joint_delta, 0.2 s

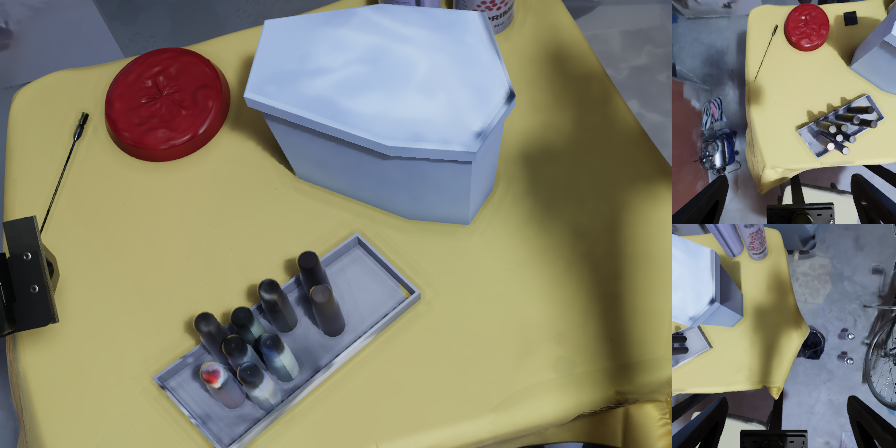R joints -12 77 97 -83 -6 -10, 275 -270 305, 46 1 -89, 0 -100 -1, 94. L joints 12 77 97 -84 7 12, 275 268 303, 45 -2 -89, -3 -100 1, 94. Camera -7 0 860, 43 3 -90, -19 -97 -13

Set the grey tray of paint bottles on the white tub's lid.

R511486477516500502460 L499485477516500487460
